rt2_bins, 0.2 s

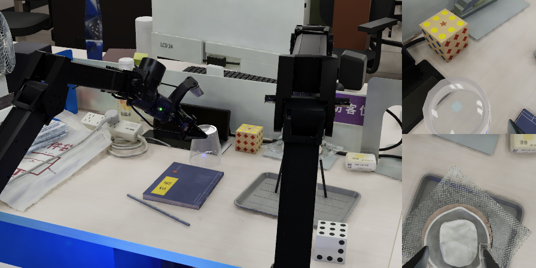R 493 -204 190, 50 12 -86, 24 -97 1, 42. L 605 87 91, 55 -60 -59, -74 -67 0, 86. Camera -749 -468 699, 85 34 -39, 37 -93 0

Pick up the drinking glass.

0 125 127 136 128 129 128 130 132 124 124 128 128 128 0
